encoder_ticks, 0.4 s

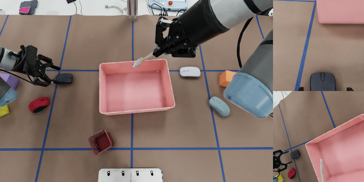R joints 47 -55 114 -78 128 94, 466 -84 354, 12 50 -86, -31 -80 -51, 6. L joints -52 -112 -63 -171 -136 7, 541 358 57, 6 -56 -83, -99 -10 0, 74. Camera 228 -18 684, 34 -1 -94, -1 -100 1
2579,1418,3346,1157,3502,3123,6,1457,778,1326,106,496,2128,74

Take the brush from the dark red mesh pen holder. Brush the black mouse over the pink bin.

2579,1418,3346,1157,3501,3123,0,1438,794,1279,143,480,2135,73
